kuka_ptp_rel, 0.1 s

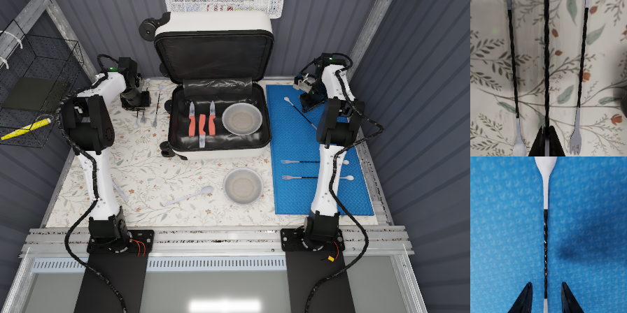R joints -7 144 134 -73 -6 -39, 515 -358 52, 15 8 -99, 53 -85 1, 28. L joints 1 132 110 -50 -1 -3, 520 316 50, 31 2 -95, 7 -100 0, 6. Camera -179 -47 827, 52 -1 -86, -1 -100 1

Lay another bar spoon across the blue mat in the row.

R: PTP_REL {A1 0.04, A2 0.09, A3 -1.31, A4 1.39, A5 0.01, A6 0.05}
R: GRIP(28.8)
L: GRIP(0.0)
